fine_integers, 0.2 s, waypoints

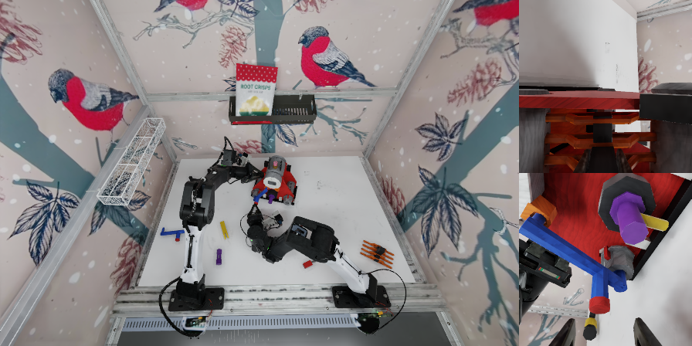R 351 82 67, 99 5 -9, -7 -25 -97, 43. L 517 59 120, 20 -88 -44, -10 -46 88, 18. Camera -124 54 897, 64 1 -77, -1 -100 -2
35100,8165,6734,-14830,10930,-13063,4339,51711,5903,11950,20323,259,2717,1795

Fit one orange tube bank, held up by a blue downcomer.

35247,8187,6844,-14829,10930,-13063,0,51817,5464,13529,19635,-333,2981,343
